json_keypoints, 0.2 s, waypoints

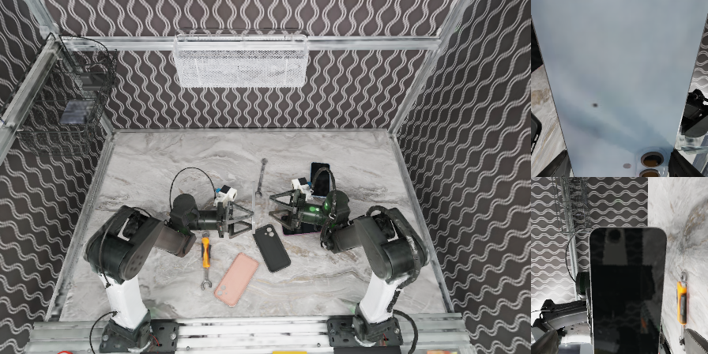R 318 -59 147, 22 97 -2, -4 -1 -100, 88. L 277 10 142, -1 -100 -2, 5 -2 100, 71. Camera -101 -9 935, 55 -3 -83, -2 -100 2
{"right": {"points": [290.9, -175.6, 149.8, 320.2, -58.0, 201.2, 315.6, -59.4, 93.0]}, "left": {"points": [277.9, 129.6, 144.3, 279.1, 8.9, 187.7, 274.5, 10.4, 97.0]}}

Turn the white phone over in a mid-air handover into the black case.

{"right": {"points": [290.4, -175.6, 151.8, 319.3, -58.0, 203.7, 316.0, -59.5, 94.9]}, "left": {"points": [279.3, 129.0, 151.1, 278.7, 9.0, 190.2, 278.4, 9.1, 111.8]}}
